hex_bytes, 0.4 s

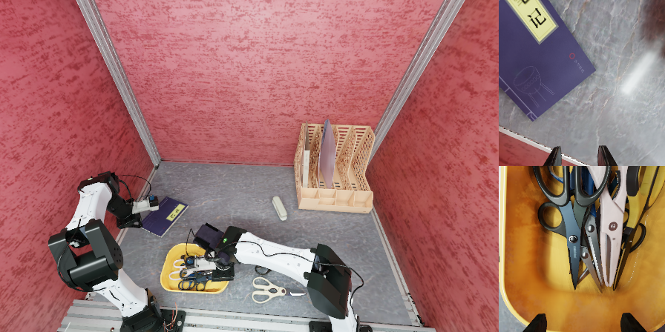R -102 765 244, -23 97 4, -11 -6 99, 55. L -427 733 400, 16 99 6, 45 -1 -89, 29. Camera 862, 0 72 69, 100 0 0

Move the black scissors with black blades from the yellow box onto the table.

90178D8CE7EF84B7F8663800800800800800800ADA
